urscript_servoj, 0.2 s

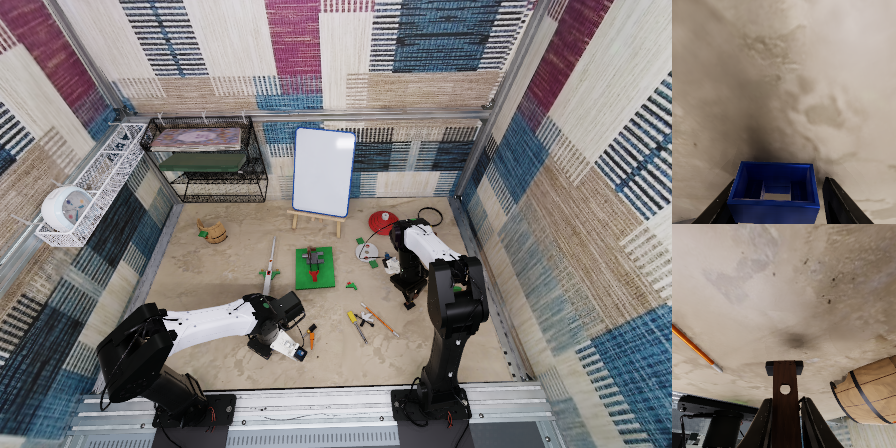R joints 7 110 81 -81 6 -23, 271 -292 67, -33 -15 -93, 51 -86 -4, 18. L joints -52 92 50 -49 -9 67, 168 129 16, 8 11 -99, -87 49 -2, 57. Camera -107 -65 902, 62 -1 -78, -2 -100 -1
servoj([0.1283, 1.9115, 1.4201, -1.4145, 0.1111, -0.3971]) # right
rq_move(206) # right
servoj([-0.9102, 1.6066, 0.8667, -0.8543, -0.1530, 1.1645]) # left
rq_move(97) # left

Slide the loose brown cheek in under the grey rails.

servoj([0.1406, 2.0007, 1.4148, -1.4547, 0.2089, -0.3309]) # right
rq_move(255) # right
servoj([-0.9239, 1.5738, 0.9219, -0.9525, -0.1568, 1.1574]) # left
rq_move(95) # left
